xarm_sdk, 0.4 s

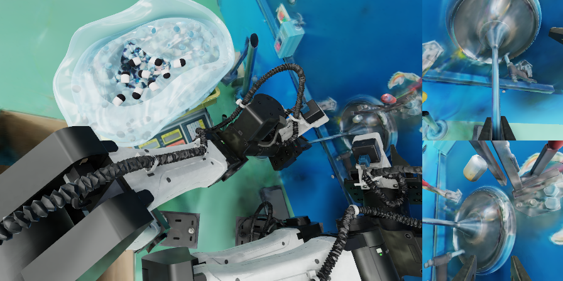R 176 -301 682, 90 -31 -30, 0 -69 72, 33. L 207 -188 616, 15 -89 -43, -92 -28 27, 8. Camera 52 -2 1071, 32 6 -95, 7 -100 -4
right.set_servo_cartesian([176.0, -300.8, 681.7, 112.4, -38.9, 56.7])
right.set_gripper_position(298)
left.set_servo_cartesian([206.6, -187.6, 616.2, 147.3, -59.7, -43.8])
left.set_gripper_position(68)

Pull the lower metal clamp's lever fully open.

right.set_servo_cartesian([133.9, -315.4, 626.6, 136.3, -32.0, 36.1])
left.set_servo_cartesian([206.7, -187.6, 616.2, 147.4, -59.7, -43.9])
left.set_gripper_position(0)
